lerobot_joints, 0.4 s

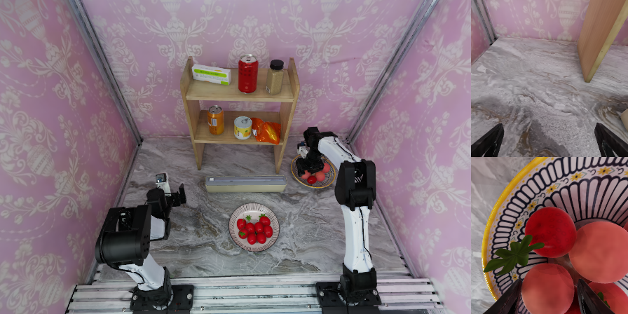R joints 5 136 116 -65 0 -7, 481 -267 43, 9 1 -100, 20 -98 1, 58. L joints 6 94 20 53 4 -2, 385 333 81, 93 3 -36, 5 -100 5, 94. Camera -135 73 885, 65 -1 -76, -2 -100 0
{"right_j1.pos": 5.0, "right_j2.pos": 136.1, "right_j3.pos": 116.4, "right_j4.pos": -65.0, "right_j5.pos": -0.2, "right_j6.pos": -6.9, "right_grip.pos": 62, "left_j1.pos": 5.6, "left_j2.pos": 94.2, "left_j3.pos": 19.6, "left_j4.pos": 53.3, "left_j5.pos": 4.0, "left_j6.pos": -1.9, "left_grip.pos": 100}

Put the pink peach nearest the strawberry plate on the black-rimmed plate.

{"right_j1.pos": 5.0, "right_j2.pos": 136.6, "right_j3.pos": 116.3, "right_j4.pos": -65.0, "right_j5.pos": -0.2, "right_j6.pos": -6.9, "right_grip.pos": 62, "left_j1.pos": 5.6, "left_j2.pos": 94.2, "left_j3.pos": 19.6, "left_j4.pos": 53.3, "left_j5.pos": 4.0, "left_j6.pos": -1.9, "left_grip.pos": 100}
